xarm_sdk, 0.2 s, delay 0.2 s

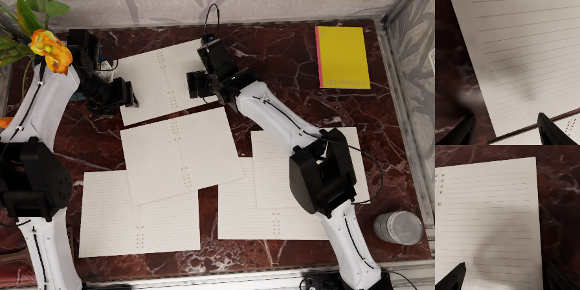R 560 0 21, 54 26 -80, 23 -96 -15, 91. L 487 231 23, 1 -26 -96, 13 -96 26, 70. Camera 154 8 758, 27 -3 -96, -6 -100 2
right.set_servo_cartesian([559.9, -0.3, 21.0, -169.4, -35.7, 7.4])
right.set_gripper_position(815)
left.set_servo_cartesian([486.8, 230.9, 22.7, 164.7, 1.5, 7.5])
left.set_gripper_position(619)

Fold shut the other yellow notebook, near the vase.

right.set_servo_cartesian([552.4, -5.0, 15.0, -170.2, -33.5, 7.9])
left.set_servo_cartesian([485.9, 229.9, 18.6, 164.8, 1.8, 7.6])
left.set_gripper_position(618)
